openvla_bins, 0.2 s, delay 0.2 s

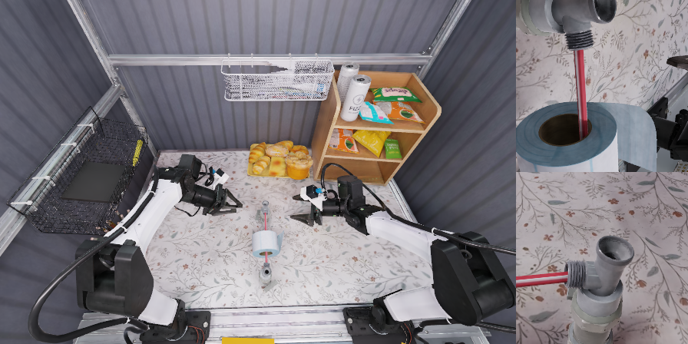R 126 121 727, -92 5 39, 20 -80 57, 68. L -71 113 677, 82 34 45, 57 -51 -64, 31. Camera 791, -1 -64 -77

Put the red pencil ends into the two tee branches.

128 127 128 127 128 129 193 128 128 127 129 129 128 91
